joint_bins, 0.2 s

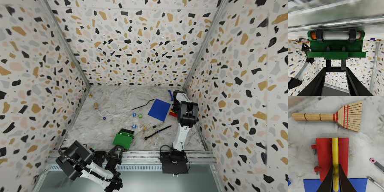R joints -8 119 90 -66 14 107, 360 -394 45, -12 -23 -96, -91 41 2, 12. L joints -123 103 44 -75 -64 41, 46 94 88, 93 -23 -30, 23 97 -1, 47. Camera -133 -52 872, 64 -3 -76, 0 -100 4

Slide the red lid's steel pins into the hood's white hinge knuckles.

136 126 126 131 127 112 0 128 128 128 128 128 128 7
